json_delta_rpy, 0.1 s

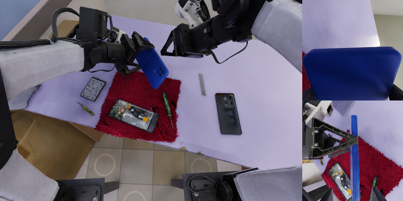R 361 -82 201, 29 56 -77, 32 -82 -48, 46. L 411 -8 122, 31 -80 -52, 22 -47 85, 84. Camera 50 -3 556, 42 -4 -91, -5 -100 2

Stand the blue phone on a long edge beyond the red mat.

{"right": {"position": {"x": 3.9, "y": 6.2, "z": -7.9}, "rotation": {"roll": 0.1, "pitch": 0.1, "yaw": 0.4}, "grip": 0.49}, "left": {"position": {"x": 0.5, "y": 0.6, "z": 0.6}, "grip": 0.65}}
